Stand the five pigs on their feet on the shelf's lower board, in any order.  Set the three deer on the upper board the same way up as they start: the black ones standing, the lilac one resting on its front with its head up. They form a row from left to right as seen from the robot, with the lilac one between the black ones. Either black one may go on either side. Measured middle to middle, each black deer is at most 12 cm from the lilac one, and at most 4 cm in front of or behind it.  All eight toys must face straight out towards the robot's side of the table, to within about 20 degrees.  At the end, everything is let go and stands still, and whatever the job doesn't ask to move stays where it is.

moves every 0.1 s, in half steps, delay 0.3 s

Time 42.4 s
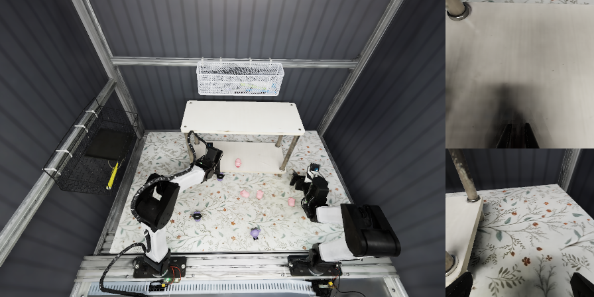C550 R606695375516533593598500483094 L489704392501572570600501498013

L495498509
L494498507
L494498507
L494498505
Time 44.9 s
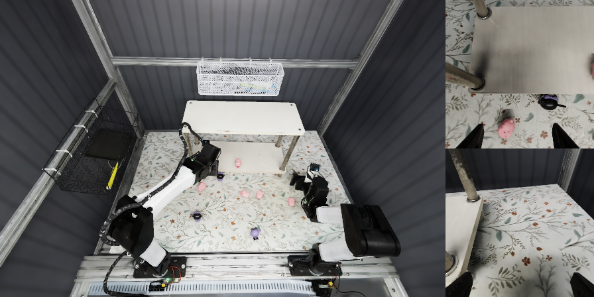C550 R606695375516533593598500483094 L485683374501578563600502495065

L504482480
L504482480
L503484483
L502492490
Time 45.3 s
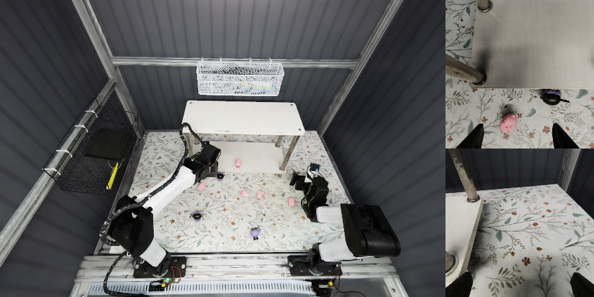C550 R606695375516533593598500483094 L485684372500579561600503495065

L502500495
hold
hold
hold
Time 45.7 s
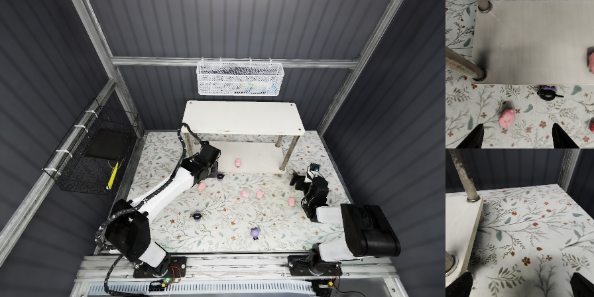C550 R606695375516533593598500483094 L485681370502579562600501495065

hold
L499520498491508504494
L498538496483514510494
L494560492472522517492
L493580490464530523495
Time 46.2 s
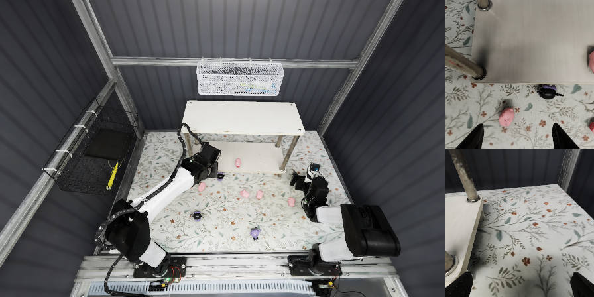C550 R606695375516533593598500483094 L485682370502579561600501495064

L486590489460534523500
L482588489457536522500
L481580487458540519500
L483570488463538515500
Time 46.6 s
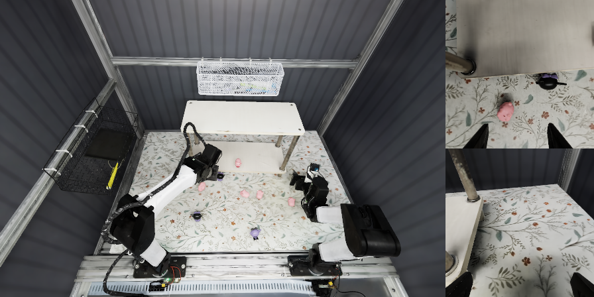C550 R606695375516533593598500483094 L486690368503587549598506483056

L485556487470532511500
L483548486471530509500
L482542489472530506500
L479540492472528506500
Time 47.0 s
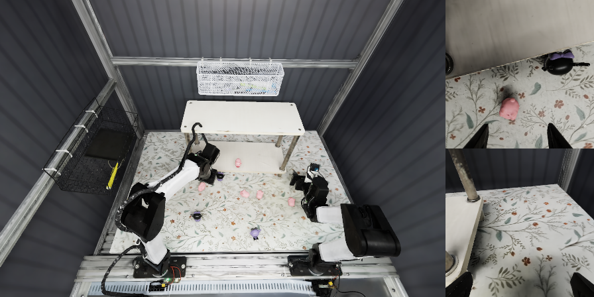C550 R606695375516533593598500483094 L484700368503594533594509466056

L480538489475524507500
L481534487476522504500
L481532487477522504500
L477532488475520503500
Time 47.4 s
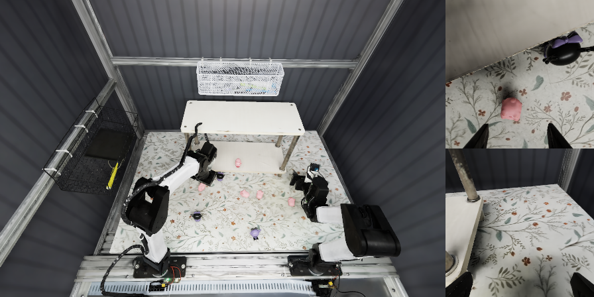C550 R606695375516533593598500483094 L482703368505597523589507455056

L477532488475522503500
L481528487479516503500
L484524485484512503500
L489520485486508504500
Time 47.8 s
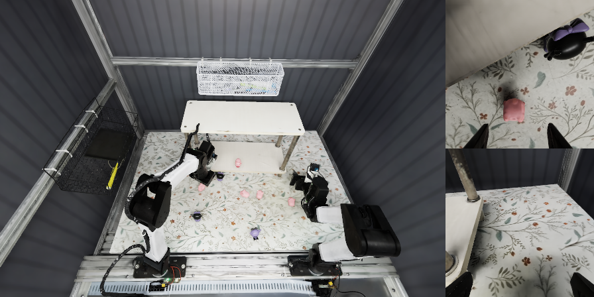C550 R606695375516533593598500483094 L481706368506598516585503447056

L490518487488506503500
L489518490490504502500
L489520490490502502500
L490518492490502502500
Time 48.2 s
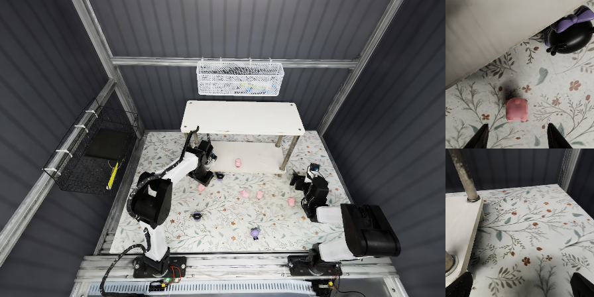C550 R606695375516533593598500483094 L480706368506599514583503444056

L492512493493500503500
L496506495
hold
hold
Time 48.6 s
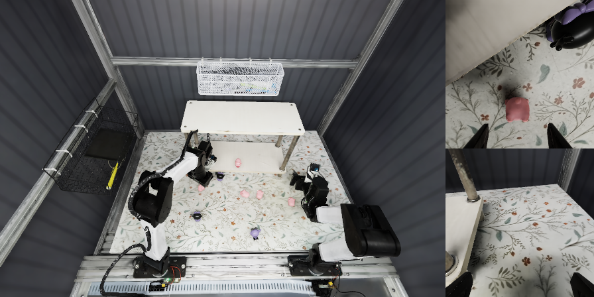C550 R606695375516533593598500483094 L479709367505599509582501443056

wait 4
L500512500
L500526500
L501540502
L500556500
L499556498498502501500
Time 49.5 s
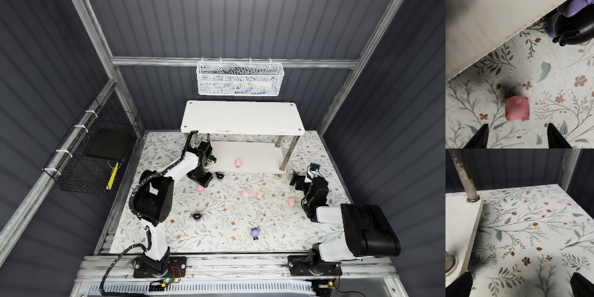C550 R606695375516533593598500483094 L479709367505599509582501443056

L500550500
L501534502
L501524502
L499518498502500499495
